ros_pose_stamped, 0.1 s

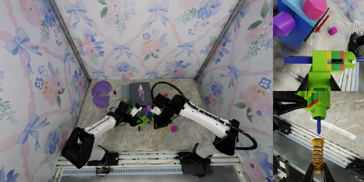R 143 -42 212, -20 33 -92, 28 -89 -37, 17. L 222 53 127, 8 -81 -59, -74 -44 51, 30. Camera -116 85 900, 62 -1 -78, -1 -100 0
right_pose: {position: {x: 0.1427, y: -0.0421, z: 0.2120}, orientation: {x: -0.968, y: -0.156, z: 0.072, w: 0.182}}
right_gripper: {position: 0.0172}
left_pose: {position: {x: 0.2224, y: 0.0529, z: 0.1272}, orientation: {x: 0.821, y: -0.346, z: 0.217, w: 0.400}}
left_gripper: {position: 0.0299}

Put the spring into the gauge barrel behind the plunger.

right_pose: {position: {x: 0.1409, y: -0.0434, z: 0.2077}, orientation: {x: -0.964, y: -0.163, z: 0.123, w: 0.171}}
right_gripper: {position: 0.0022}
left_pose: {position: {x: 0.2224, y: 0.0529, z: 0.1272}, orientation: {x: 0.820, y: -0.347, z: 0.217, w: 0.400}}
left_gripper: {position: 0.0162}
